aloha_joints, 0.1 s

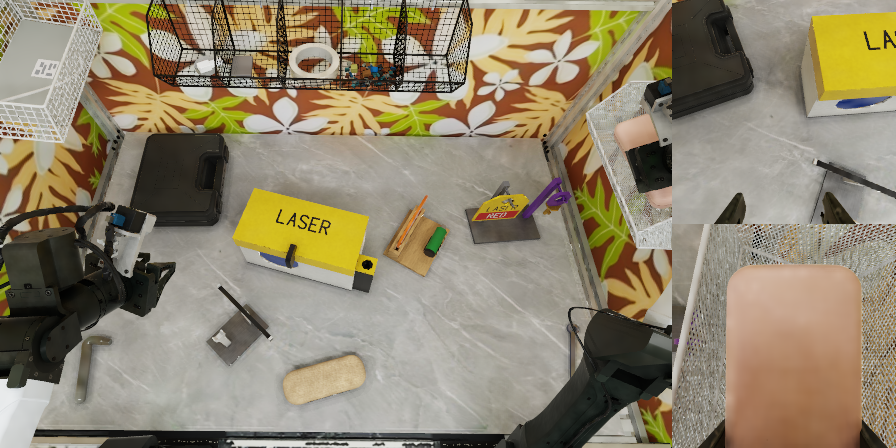R joints -24 124 154 -84 8 -39, 442 -519 325, 49 -35 -80, 11 -89 45, 67. L joints 4 61 60 -48 16 17, 295 277 239, 65 -24 -72, -34 -94 1, 44. Camera 66 -2 834, 46 -1 -89, 1 -100 1
[0.066, 1.066, 1.055, -0.837, 0.285, 0.299, 0.48, -0.413, 2.164, 2.695, -1.470, 0.131, -0.680, 0.72]

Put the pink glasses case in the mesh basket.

[0.066, 1.066, 1.055, -0.837, 0.285, 0.299, 0.47, -0.438, 2.227, 2.739, -1.513, 0.094, -0.682, 0.66]
